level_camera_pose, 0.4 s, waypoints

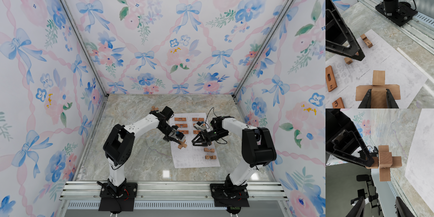R 189 741 346, -92 32 -24, 31 95 5, 41. L 107 742 353, 72 59 -37, -58 21 -78, 18. Camera 879, 0 78 63, 100 -1 0
R547685337408532476531595505041 L527686338572559463442521422018

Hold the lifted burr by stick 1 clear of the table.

L527684338573558463442523422004
